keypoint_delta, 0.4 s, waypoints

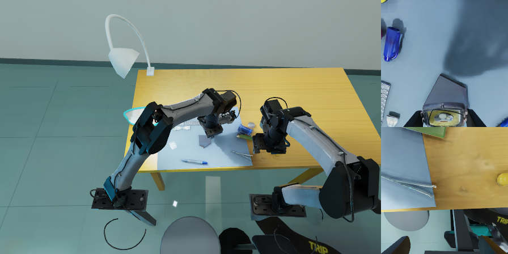R 298 769 338, -1 100 -1, 100 1 -3, 69. L 90 814 447, 3 100 3, 41 2 -91, 46. Camera 873, 1 86 50, 100 -1 0

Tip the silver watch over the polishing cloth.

R500500499497500502506499500 L483520489531495518533497507
